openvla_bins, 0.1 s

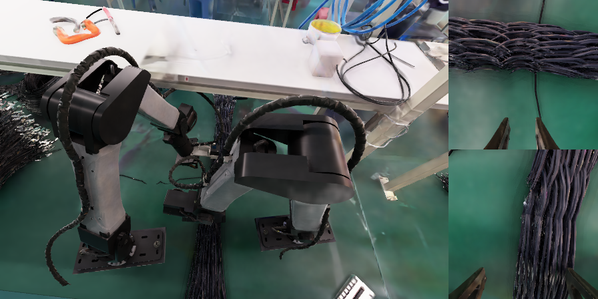R -68 206 633, -13 34 93, 99 6 12, 86. L -107 50 718, 25 55 80, -6 83 -55, 30. Camera 714, 6 -54 -84

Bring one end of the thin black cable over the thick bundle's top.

132 132 112 145 121 122 235 140 129 125 127 129 131 83
